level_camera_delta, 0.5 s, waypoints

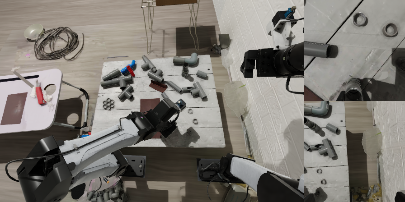R 267 395 260, 1 89 45, 100 1 -5, 95. L 9 651 185, 38 88 30, 62 0 -78, 20. Camera 700, -10 91 40, 99 11 0

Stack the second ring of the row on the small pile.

R500500500 L498502498500500501499
